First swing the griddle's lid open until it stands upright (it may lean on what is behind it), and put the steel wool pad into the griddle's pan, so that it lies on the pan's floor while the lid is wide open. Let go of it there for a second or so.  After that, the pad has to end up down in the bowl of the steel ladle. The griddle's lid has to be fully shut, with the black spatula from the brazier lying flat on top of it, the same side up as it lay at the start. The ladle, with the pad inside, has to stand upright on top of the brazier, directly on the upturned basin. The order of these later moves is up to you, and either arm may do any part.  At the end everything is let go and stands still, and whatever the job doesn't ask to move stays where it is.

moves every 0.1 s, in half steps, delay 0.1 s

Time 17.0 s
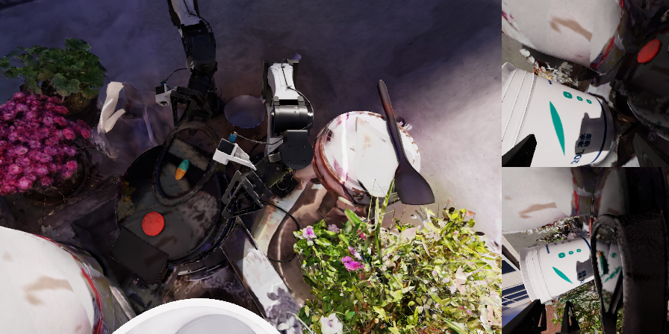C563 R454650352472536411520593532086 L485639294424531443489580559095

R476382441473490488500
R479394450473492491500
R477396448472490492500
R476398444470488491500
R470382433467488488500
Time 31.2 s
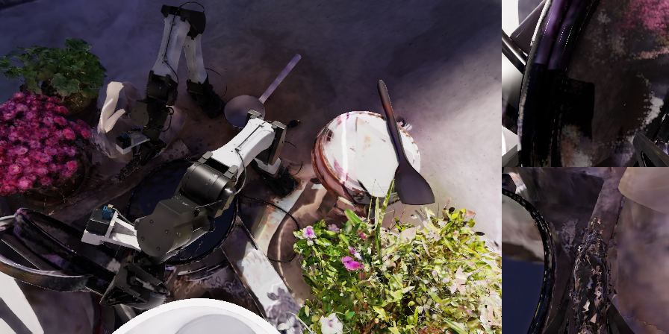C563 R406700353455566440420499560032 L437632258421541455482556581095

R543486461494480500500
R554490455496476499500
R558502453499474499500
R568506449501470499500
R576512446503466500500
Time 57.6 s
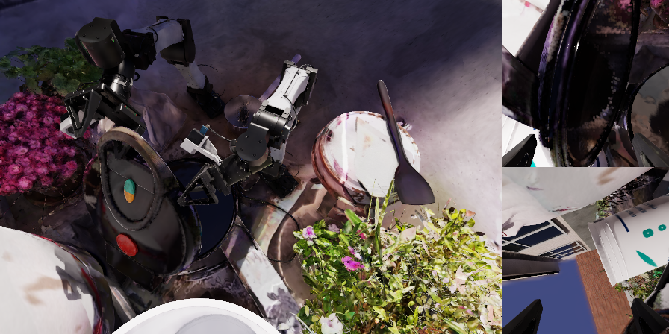C563 R432605311503500400536593501086 L464639302413524458493580560094

R503488506 L574496471494464489500
R503488506 L573496461494462489500
R502488504 L575482461491462489500
R502488504 L580468460488460489500
R502488504 L578460461487460490500
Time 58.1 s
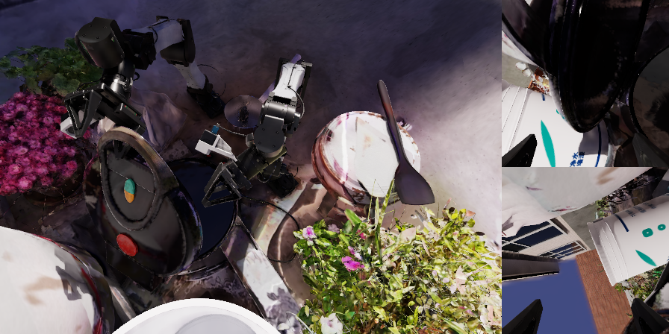C563 R432605311504500400536593502086 L476640300423529443487581558094

R502488504 L581460464488460489500
R500488503 L587464467490458488500
R500488503 L583464471490460488500
R500488503 L586466477491460486500
R500488503 L591468479494458486500
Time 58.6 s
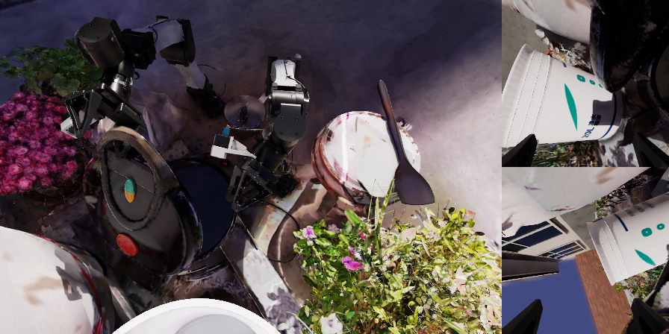C563 R432605311504501400536593502086 L490635295440529426480584550094

R500488503 L586470479493460487500
R500488503 L587472484494460486460
R500490503 L593472489495458485460
R500490503 L586470491494460486472
R513504524504506501500 L588470498495460485492
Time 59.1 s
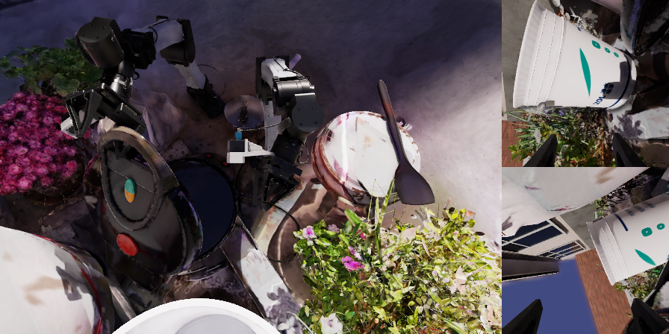C563 R432605311504501400536593502086 L505632292461532414474586544053

R525522543513512501500 L592474505498458484495
R528526549516514501500 L586472505497460486500
R530538559520518505500 L579476509500464486500
R530552561523520508500 L575478511500464486500
R530568567526522508500 L582476515500460486500
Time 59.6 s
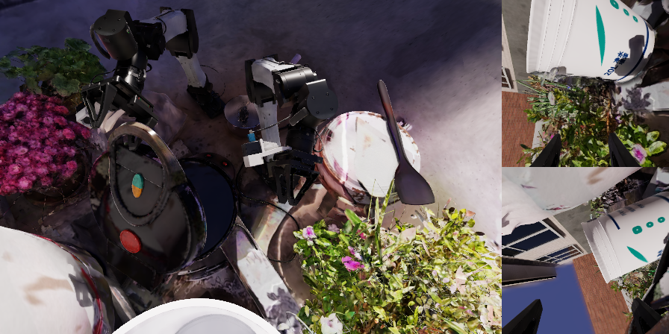C563 R437608318500506400536593506086 L519629293482535408470587539047

R518552553520520508500 L562480510498470487500
R517550555519518509500 L563480515501470487500
R523548557516518512500 L568478518501468487500
R527560570519518512500 L580476523502462486500
R516542556513516512500 L561480517501470487500
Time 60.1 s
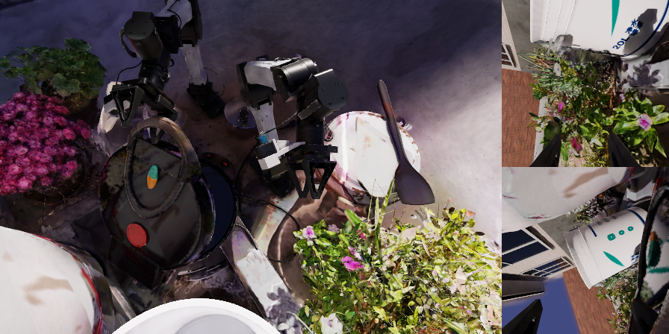C563 R443619327492519402534593515086 L530628296500538407468588535047

R514542555510516512500 L559482520503472489500
R517546558509516514500 L566484524504468487500
R520558566510518515500 L579480530504462487500
R510538554507516513500 L559482523503470489500
R507538548506516514500 L559484525505470489500
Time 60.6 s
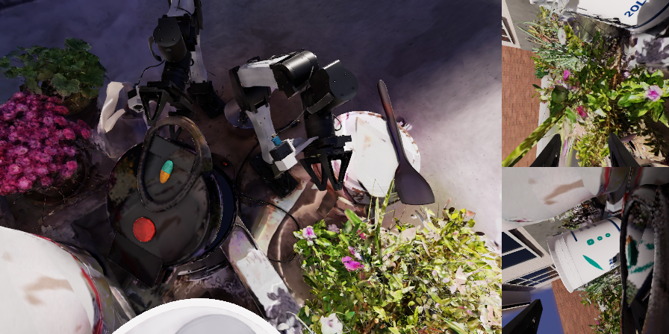C563 R449631337486527405529593522086 L541627300518541410465588533047

R510546548506516514500 L563486529507468490500
R514568558509518517500 L576486536508462488500
R507554545509516514500 L562488528507470490500
R505554541506516514500 L560492530508472491500
R505558541503516514500 L565492534508470491500
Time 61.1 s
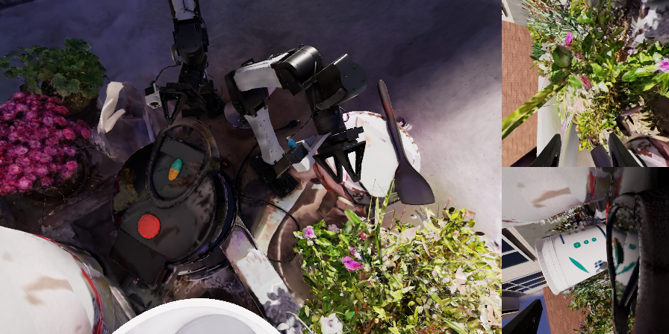C563 R454640345480530407524594525086 L550627305533545417462587532047

R510578551506518517500 L576492542511464491500
R504562540507516515500 L557490532508472491500
R501560534506518514500 L558492535510472493500
R501566537505518515500 L562494542511470494500
R508590544508518518500 L575494552514464494500
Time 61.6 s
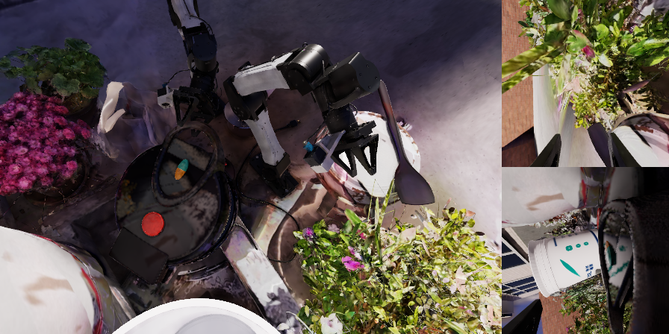C563 R457650351474529408520595525086 L560629310545550426457585531047

R505590541509518517500 L581500557515462495500
R501576534509516517500 L581506563520462497500
R495558528506516514500 L574506562517464497500
R494552527506516514500 L568504568517466497500
R494554527507514515500 L567506572518466498500
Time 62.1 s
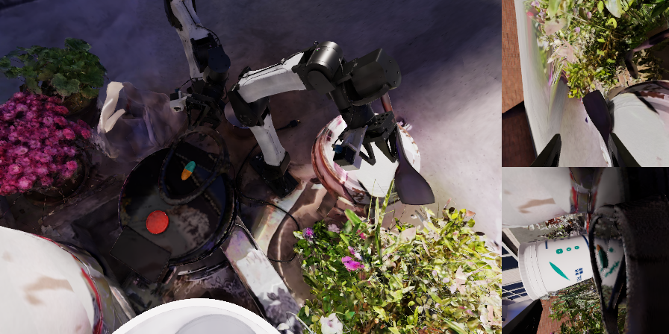C563 R460661355469529409516596525086 L574632320557559443447580529047

R495556526507512515500 L564502575518466498500
R496558527510512515500 L559502578520466499500
R496560527510512515500 L557506582518466501500
R495560526510510515500 L556510586518466504500
R495564526512510517500 L552512591518466504500
